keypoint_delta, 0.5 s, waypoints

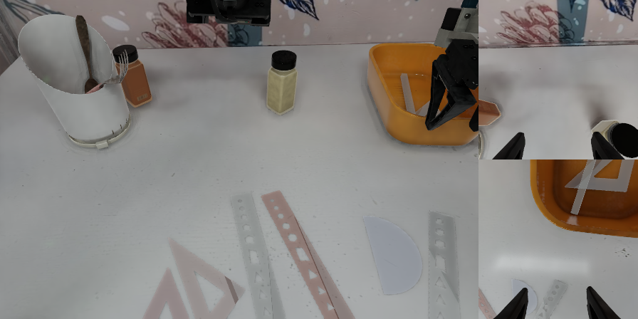R 263 251 309, -10 98 15, 99 10 2, 57. L -22 185 485, -6 67 74, 100 7 2, 61. Camera 360, -2 71 70, 100 3 0

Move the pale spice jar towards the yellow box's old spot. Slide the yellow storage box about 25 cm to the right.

R442518441511509478521499478 L485523506440486524440482472
